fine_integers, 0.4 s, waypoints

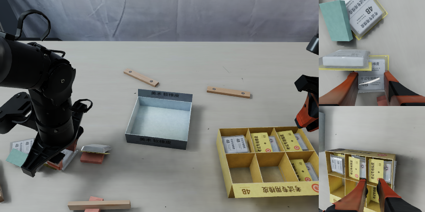R 331 -270 99, 3 39 -92, 4 -92 -39, 18. L 310 192 14, 5 15 -99, 93 -37 0, 35. Camera -11 -12 476, 71 2 -71, 2 -100 -1
33077,-27025,9907,-27413,-444,-560,1776,31015,19246,1442,-25172,-17135,-1942,3515

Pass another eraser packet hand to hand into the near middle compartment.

32997,-27803,11593,-27612,-361,-870,1785,31013,19255,1416,-25193,-17137,-1953,0
